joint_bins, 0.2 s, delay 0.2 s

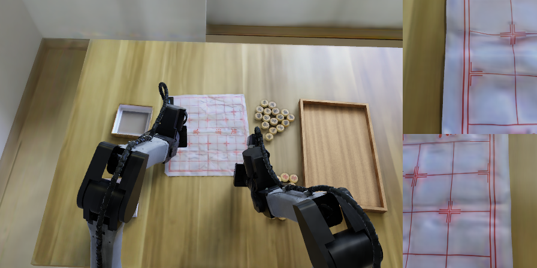R joints 22 101 38 17 7 19, 381 -99 27, 69 14 -71, 6 -99 -14, 0. L joints -16 121 69 0 -12 -15, 493 128 14, 64 4 -77, 6 -100 0, 37. Camera -55 17 959, 50 2 -87, 4 -100 0

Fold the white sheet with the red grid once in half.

128 128 128 128 128 128 0 128 128 128 128 128 128 100
